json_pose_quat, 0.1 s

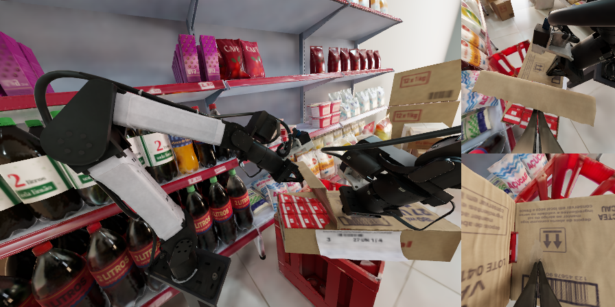R 234 -110 465, 52 24 -82, 20 -97 -16, 0. L 227 12 568, 30 -68 -67, -91 -40 1, 0. Camera -152 44 789, 87 39 -30, 35 -92 -18
{"right": {"position": [0.234, -0.110, 0.465], "rotation": [0.105, -0.950, -0.076, -0.282], "gripper": 0.000}, "left": {"position": [0.227, 0.012, 0.568], "rotation": [0.226, 0.765, -0.497, 0.341], "gripper": 0.000}}

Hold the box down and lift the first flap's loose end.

{"right": {"position": [0.226, -0.117, 0.451], "rotation": [0.091, -0.958, -0.079, -0.259]}, "left": {"position": [0.229, 0.013, 0.565], "rotation": [0.214, 0.777, -0.490, 0.332]}}
